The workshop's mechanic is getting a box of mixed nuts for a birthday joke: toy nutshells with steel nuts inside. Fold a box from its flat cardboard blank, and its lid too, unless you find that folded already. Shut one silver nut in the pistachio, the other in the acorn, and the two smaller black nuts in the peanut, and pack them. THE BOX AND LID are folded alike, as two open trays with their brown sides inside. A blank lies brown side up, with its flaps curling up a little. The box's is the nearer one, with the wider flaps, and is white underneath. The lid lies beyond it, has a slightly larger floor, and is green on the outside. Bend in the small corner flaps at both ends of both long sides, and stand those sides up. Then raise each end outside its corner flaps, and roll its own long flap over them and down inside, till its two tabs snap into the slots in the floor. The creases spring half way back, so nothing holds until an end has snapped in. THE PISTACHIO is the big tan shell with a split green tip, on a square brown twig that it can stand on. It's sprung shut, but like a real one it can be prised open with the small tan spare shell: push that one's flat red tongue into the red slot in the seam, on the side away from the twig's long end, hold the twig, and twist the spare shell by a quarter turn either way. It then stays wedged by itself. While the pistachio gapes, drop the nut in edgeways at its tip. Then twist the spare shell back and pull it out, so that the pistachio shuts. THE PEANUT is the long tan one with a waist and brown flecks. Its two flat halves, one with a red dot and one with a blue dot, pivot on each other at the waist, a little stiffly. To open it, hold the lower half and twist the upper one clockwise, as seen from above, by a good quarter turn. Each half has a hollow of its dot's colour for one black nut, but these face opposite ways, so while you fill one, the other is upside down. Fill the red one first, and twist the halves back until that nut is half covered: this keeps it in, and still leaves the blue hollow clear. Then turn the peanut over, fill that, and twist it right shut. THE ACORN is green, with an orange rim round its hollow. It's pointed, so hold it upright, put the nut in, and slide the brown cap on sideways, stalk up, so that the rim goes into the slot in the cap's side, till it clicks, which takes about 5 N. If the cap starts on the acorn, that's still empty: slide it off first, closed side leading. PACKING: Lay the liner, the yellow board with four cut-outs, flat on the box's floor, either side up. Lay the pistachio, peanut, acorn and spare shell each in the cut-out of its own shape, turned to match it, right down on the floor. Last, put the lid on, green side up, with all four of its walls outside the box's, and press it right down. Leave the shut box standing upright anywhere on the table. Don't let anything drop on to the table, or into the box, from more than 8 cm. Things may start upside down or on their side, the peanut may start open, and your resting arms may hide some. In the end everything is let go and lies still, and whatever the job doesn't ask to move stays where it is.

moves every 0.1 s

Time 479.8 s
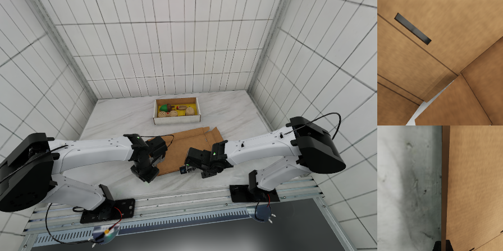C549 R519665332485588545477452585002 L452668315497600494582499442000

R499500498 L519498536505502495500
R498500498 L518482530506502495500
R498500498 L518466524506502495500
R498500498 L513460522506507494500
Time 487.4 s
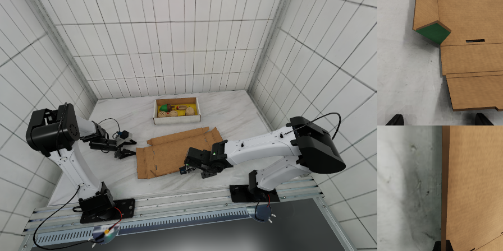C549 R519665331484588544477453585002 L430670358583552518520502402062

L514499504499502501500
L514499505499503501500
L514499504499504502500
L509499504499503502500
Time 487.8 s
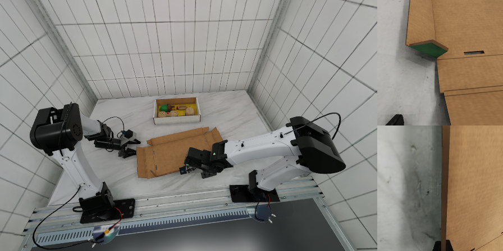C549 R519665331484588544477453585002 L435670359584552514516502401062

L507499505499504503500
L506499506499505503500
L507500505499506504500
L508502502497507503500
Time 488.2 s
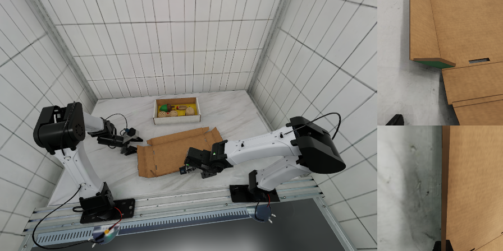C549 R519665331484588544477453585002 L438668362584553511511504401062

L508504499496507503500
L508504498496507504500
L506503497497507504500
L503502497497505503500
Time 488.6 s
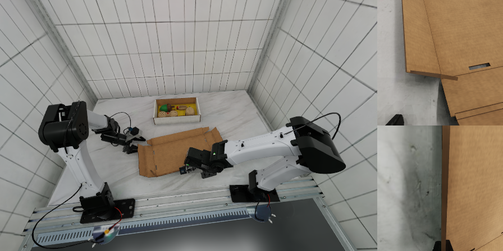C549 R519665331484588544477453585002 L440669362583555506505503400062

L501503497497503502500
L500503496497502501500
L500503496498501502500
L500502497
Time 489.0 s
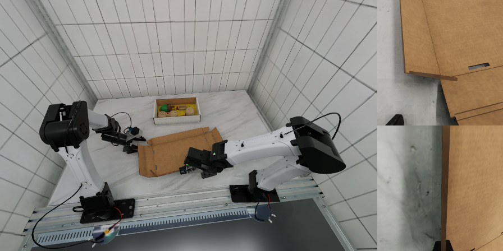C549 R519665331484588544477453585002 L441669362583555505504503400062

L500502497
L500502497
L499502497
L499502497
L499502497
L500502497
L499502497
L500502497
L500502497
L502500499497506507500
L504499500496512512500
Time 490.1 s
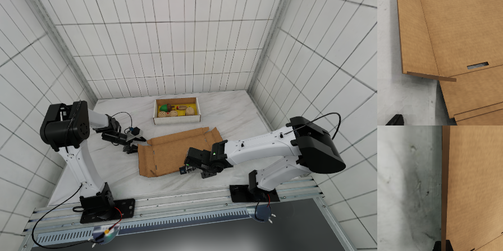C549 R519665331484588544477453585002 L441669362582558502501502400062

L506498502496516517500
L506499500495518518500
L505501495493518519500
R500500500499500499499 L504501494492518519500
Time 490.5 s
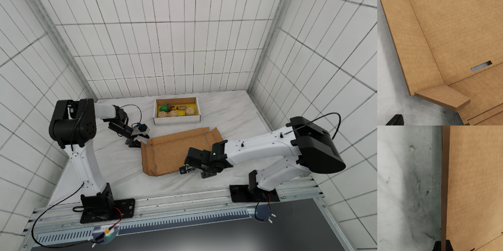C549 R519665331485588544477453586002 L445668365570571488483500401062

R500500501498500499499 L504501493493517519500
R500499501496500499499 L503500492493517518500
R499499500496499499499 L501501492494513514500
R498499500495499499499 L500501492494512513500
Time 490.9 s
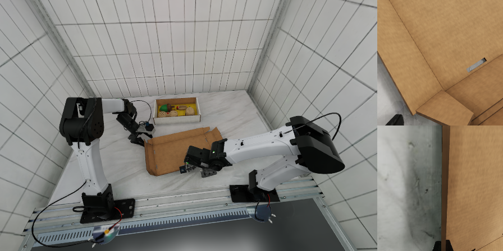C549 R519665332486590542477456587002 L447667366555580476468494405062

R498499499495499499499 L500501491494512513500
R498500499496499500499 L501500493495511512500
L501499493496510510500
L499500493496506506500
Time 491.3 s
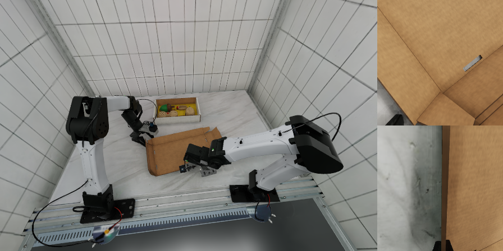C549 R519665332487591539476459588002 L448667365543585470460488409062

R498500499 L498501493496504504500
R498499500 L498501494497502502500
L498501496497502502500
L498501497498502502500
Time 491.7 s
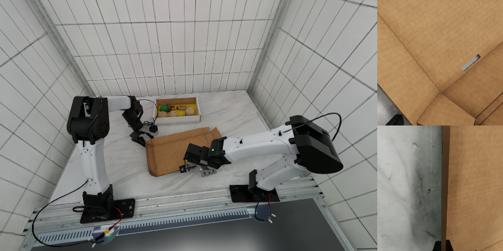C549 R519665331487591538476459588002 L448667364542585468459487410062

R498499500 L498501497498502502500
L499500497
L499501498
L499501498
L499500498
L499500498
L499501498
L499501498
L499501498
L499501498
R499499501495501499499 L501498495500500502500
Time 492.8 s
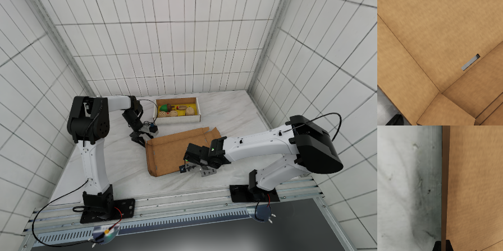C549 R519665331486592538476460588002 L448667364541585468459486410062

R499499502491501498499 L502496493503499502500
R499499503487500497499 L504494490505498503500
R500500502486500496499 L505490491507497503500
R499500503487501497499 L506487491508495504500
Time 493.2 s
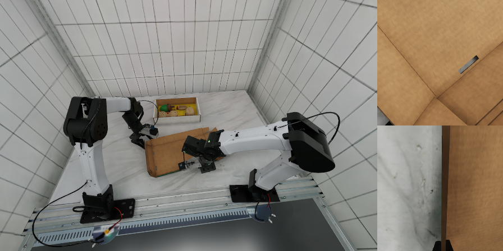C549 R519665332490597524474474593002 L448668362538588471460488409062

R499499504489501497499 L508488491507494504500
R499499505490501498499 L509490489506492504500
R498498506491501498499 L510491489506491504500
R496498507493502499499 L509491489505490504500
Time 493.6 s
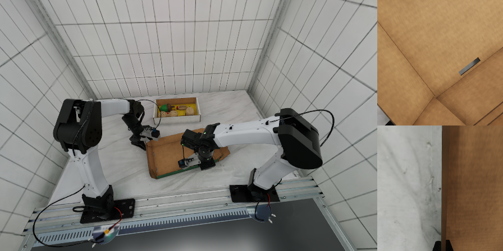C549 R519665331495599509472490595002 L449666359534592479465492407062

R496498508495502499499 L509491489505490505500
R495498509497503500499 L509492490503491504500
R495497509499503501499 L509494490502491504500
R494497510500503502499 L509495489501490504500
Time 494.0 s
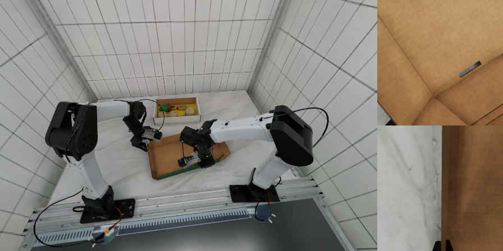C549 R520665331498600501471498596002 L449665357528595485472494404062

R494498511500503502499 L509495487501489505500
R492498511501504502499 L508494489501491503500
R492498512503504503499 L507493492501493501500
R491498512504504503499 L507494494500495499500
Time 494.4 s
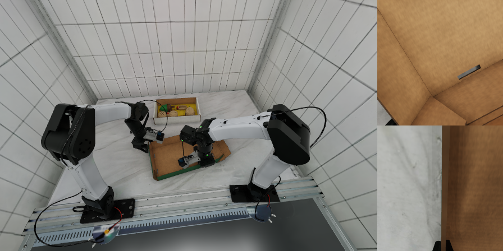C549 R520664331499600498470502595002 L450665356523597488479493402062

R492498512504504503499 L507495494500497498500
R492498512505504503499 L507495494500498497500
R492498511505504503499 L507495494500498497500
R492498511505504503499 L507495494500499497500
R492498511505505503499 L507495494500499497500
R492498511505505503499 L507495494500499497500
R492498511505504503499 L507495494500499497500
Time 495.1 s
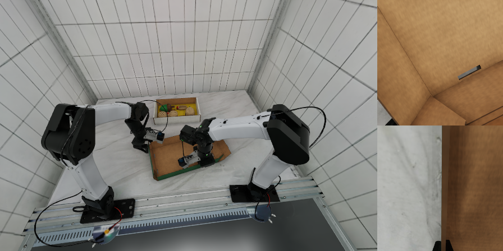C549 R520664331499600498470502595002 L450665356523597489480493402062

R492498511505505503499 L507495494500499497500
R492498512505505504499 L507495495500499497500
R491498512505505504499 L506495496500499497500
R491498512505505504499 L505497497499500497500
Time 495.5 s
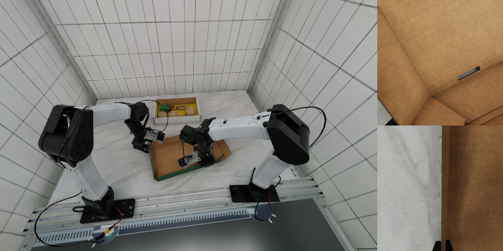C549 R520664331500600497470503595002 L450664355523597490481494402062

R491499513505504504499 L505498497
R491498513505505504499 L505498497
R491498512505504504499 L505498497
R491499512505505504499 L505499497
R491498512506505504499 L505499497
R491498512506505504499 L505499498
R491498512505505504499 L505499497
R491498512505505504499 L505499497
R491498513506505504499 L505499497
R491498512506505504499 L505498498
R491498512505505504499 L506499494499501496500
R491499513505505504499 L507498491499501495500
R491498513506505504499 L508498488499502493500
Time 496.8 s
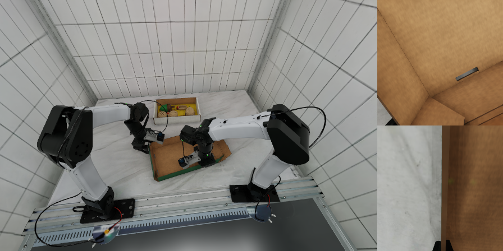C549 R521664331500600496470503595002 L451664354524596490481494402062

R490499513506505504499 L508498488498502493500
R490499514506505504499 L508499489499501495500
R490498514506505504499 L508499489499499497500
R490499514507505504499 L507499490
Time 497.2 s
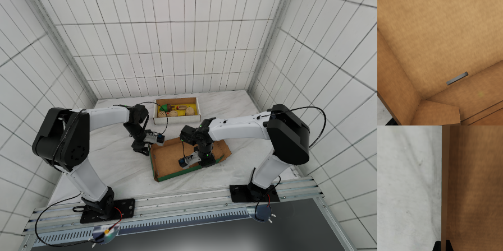C549 R521664330500600496470504595002 L452664351527596490481495402062

R489499515507505504499 L507499491499497500500
R489499515507505504499 L506499493499495501500
R489498515507505505499 L505500493499496501500
R489498515507505505499 L503500496500497501500
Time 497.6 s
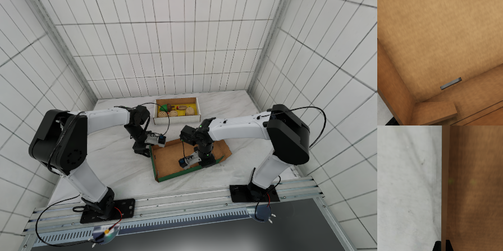C549 R521664330501600495469505595002 L453664349526596491485494401062

R488499516507505505499 L502500498
R488499516508505505499 L502501498
R488499516508506505499 L502501499
R488499516508506505499 L502501499
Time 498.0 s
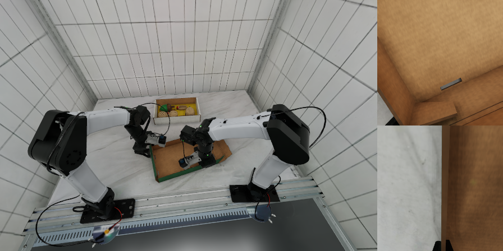C549 R521664330501600495469505595002 L453664349526596491486494401062

R488499516508506505499 L502501499
R488499516508506505499 L502501499
R488499516508506505499 L502501499
R488499516507505505499 L501501499
R488499515507505505499 L501500498
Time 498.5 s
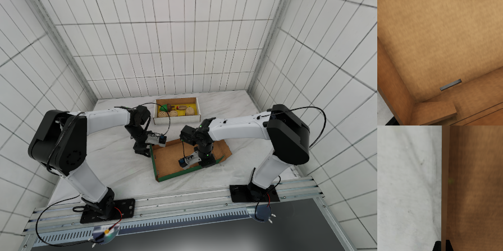C549 R521664330501600495470505595002 L453664349526596492486495401062

R488499515507504505499 L501500497
R488499515507504505499 L501500497
R488498515507504505499 L501500497
R488499514507504505499 L501500497
R489499514507504505499 L500500497
R489499515507504505499 L501500497
R489499514507504505499 L501500497
R489499514507504505499 L500500497
R489499514507504505499 L500500497
R488498514507504505499 L500500497
R489499514506504505499 L503500496497493502500
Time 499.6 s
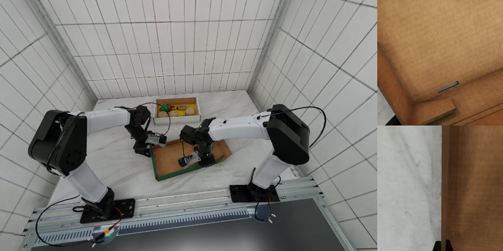C549 R521664331500600497471503596002 L454664349526596492487496401062

R490499513505504504499 L505499495495486504500
R491498511505503504499 L505497495491483507500
R491498510504503504499 L505496496487482508500
R491498510504504504499 L503495497481484509500
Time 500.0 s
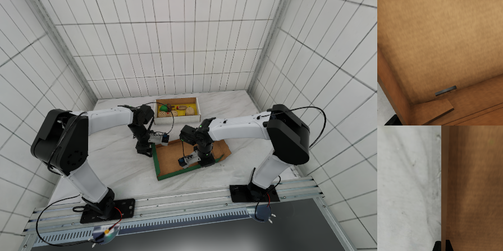C549 R521664331500600498471502596002 L455663349519598490495491401064

R491499510504504504499 L502495497475485509500
R491498509504504504499 L503495497476482507500
R491498509504504504499 L504495496479479506500
R490498508503503504499 L506496495485473505500
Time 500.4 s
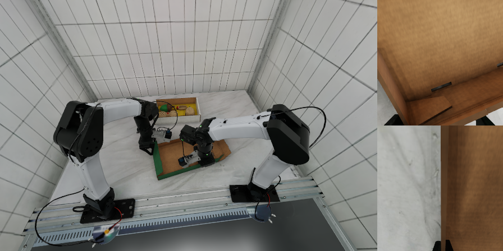C549 R520664332500600499471501596002 L455662350513596475505474403064

R491498508503503504499 L507497495488469505500
R491499507502504504499 L508500495490467505500
R491498506502504504499 L507501496491467506500
R492498506502504504499 L506502496493468506500
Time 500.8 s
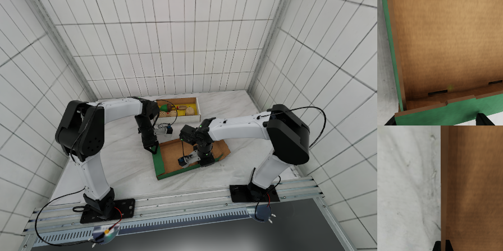C549 R520664332499600499470500595002 L456662351516596475532471410064

R492498506502504504499 L504503496494469506500
R492498506502504504499 L502503494496469505500
R492498506502504504499 L499502492498469505500
R492498506502504504499 L497502489499469505500
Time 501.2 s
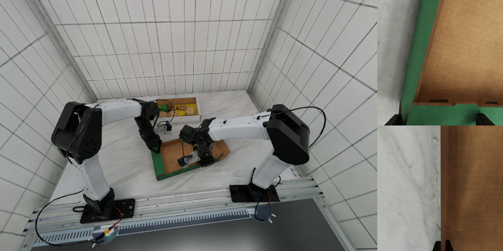C549 R520664332499600499469501595002 L457662351519597482556474421063

R493498507502505503499 L496503489499469505500
R494498508503506503499 L495503489498470506500
R494498509503506503499 L494504488497470507500
R494498509503506503498 L493505486496469508500
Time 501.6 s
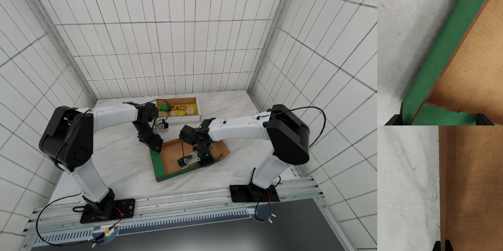C549 R520664331499600498468502595002 L456662351521598493575479437063

R494498509503506503498 L491506483495469508500
R494498510504507503498 L491506485494476507500
R494498510504507503498 L491505486493483506500
R494498511504507503498 L492505486492489505500
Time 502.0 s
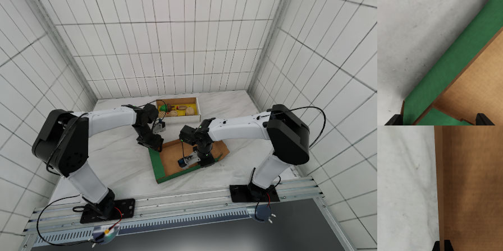C549 R520664331499600497467502594003 L456662350520598499586482452063

R494498511504507503498 L492505485492492504500
R494498511504507503498 L492505485492494504500
R494498510504507503498 L492505485492495504500
R494498511504507503498 L492505484492496504500
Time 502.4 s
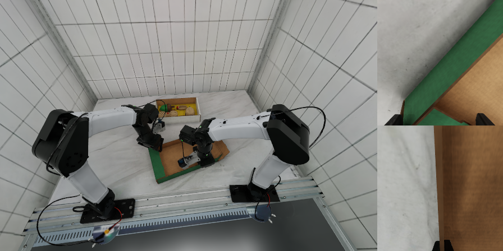C549 R520664331499600497467502594003 L456662351519598499587482454063

R494498511504507503498 L492505484492496504500
R494498511504507503498 L492505484492496504500
R494498511504507503498 L492505484493496504500
R494498511504507503498 L492505484493496504500
R494498511504507503498 L492505485492496504500
R494498511504507503498 L492504485492496504500
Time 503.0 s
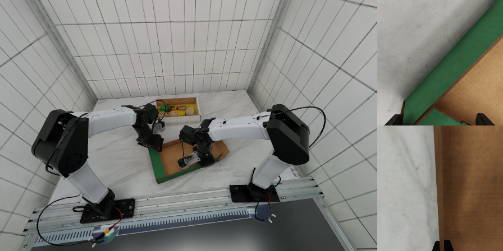C549 R520664331499600497467502594003 L456662351519598499587483454063

R494498511504507503498 L492504485492497504500
R494498511504507503498 L492504487492497504500
R494498510504507503498 L492505490492497504500
R494498510504507503498 L491505493492497504500
R494498510504507503498 L491505496492497504500
R494498510504507503498 L490506496492497504500
R494498510504506503498 L488507495491497504500
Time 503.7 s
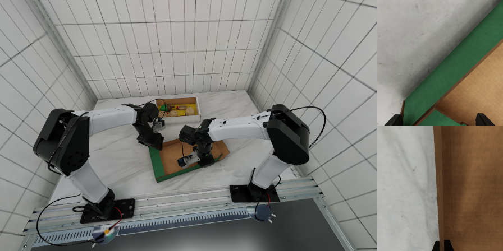C549 R519664331498600498470501595003 L456661353520598501587483454063

R495498509503504502498 L486508494491497504500
R496498509503504502498 L485509493491498504500
R498498508503503501498 L486509491491498504500
R499498507502503501498 L487508489491498504500
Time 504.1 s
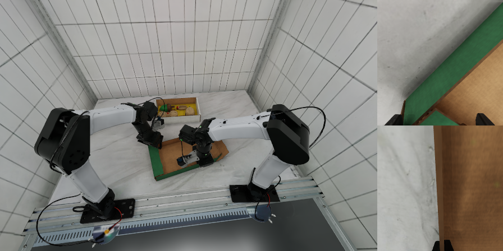C549 R518665332497600499471500596003 L455661354520598501587483455063

R499498506502503501498 L488509488490498504500
R499499506502503501498 L488509488490498504500
R499498506502503501498 L488509488490498504500
R500498505502503500498 L489509487490497504500
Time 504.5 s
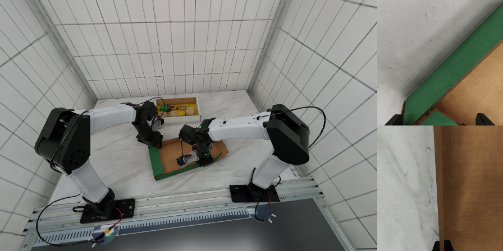C549 R518665332497600500471499596003 L455661355520598501587483454063

R500499505 L489509486490497504500
R500498505 L489509486490497504500
R500498505 L489509486490497504500
R500498505 L489509486490497504500
R500498505 L489509486490497504500
R500498505 L489508486490498504500
R499499504 L491506486491498504500
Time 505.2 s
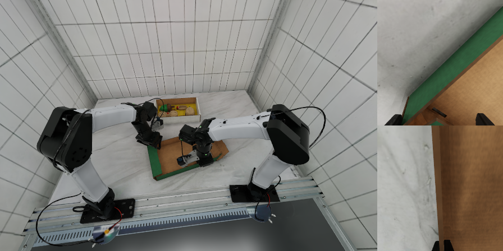C549 R519664333497600501471499596003 L453663354519598498588483456063

R499499504 L494504488493499503500
R499499503 L495503488494499503500
R499499503 L495503488495499503500
R499499503 L495503488495499503500
R499499503 L495503488495499503500
R499499503 L495503488495499503500
R499499503 L495503488494499503500
R499499503 L495503488495499503500
R499499503 L495503488495499503500
R499499503 L495503488494499503500
R499499503 L495503488494499503500
R499499503 L497501491493501500500
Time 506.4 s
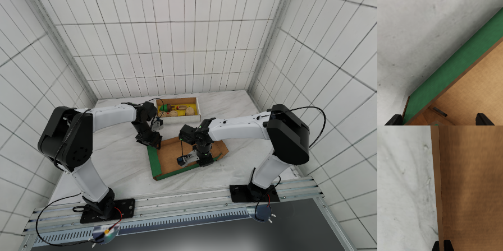C549 R519664333497600501472498596003 L453663354518598498588482456063

R499499503 L499500493492502497500
R499499503 L502499494491504494500
R499499503 L504497495491505492500
L504498493492504493500
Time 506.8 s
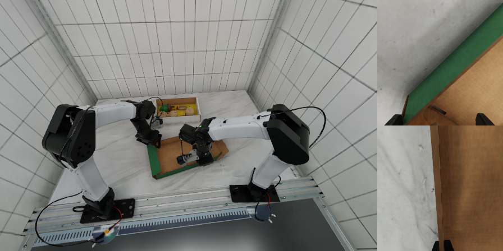C549 R518664333497600501473498596003 L453663356523597493587477456063

L505497492491505491500
L506496491491507490500
L506495491489508487500
L506495490488510485500
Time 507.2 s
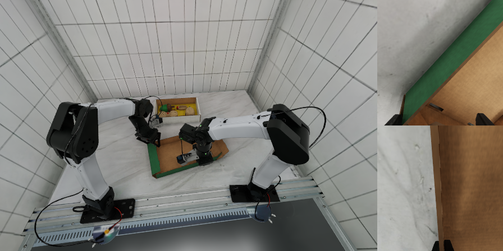C549 R518664334497600502474497597003 L453662357530594487582467454063

L507495489488509484500
L507495488489509485500
L507495488491508487500
L508495488492508489500
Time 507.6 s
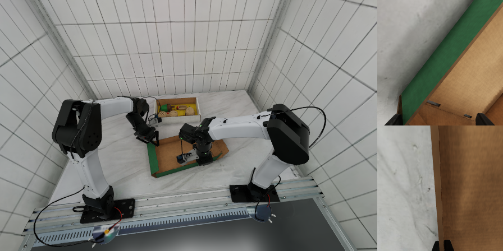C549 R518664334497600502475497597003 L453662357539590478576456453063

L508495488494506492500
L509496489495505494500
L509496489496504495500
L509496489495503495500
